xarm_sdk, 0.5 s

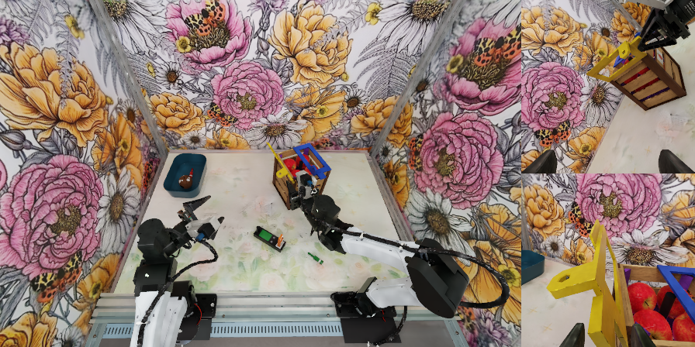R 350 -62 249, 92 38 -3, 38 -92 8, 36. L 209 198 295, 73 -69 -4, -48 -46 -75, 77. Camera -138 63 879, 64 -1 -77, 0 -100 1
right.set_servo_cartesian([349.7, -62.5, 249.3, 111.5, -85.3, 91.1])
right.set_gripper_position(332)
left.set_servo_cartesian([209.1, 197.6, 294.6, -93.0, -41.7, -131.4])
left.set_gripper_position(713)

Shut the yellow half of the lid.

right.set_servo_cartesian([361.6, -89.7, 258.8, -89.8, -69.5, -66.6])
right.set_gripper_position(193)
left.set_servo_cartesian([209.0, 197.6, 294.8, -93.0, -41.5, -131.4])
left.set_gripper_position(710)
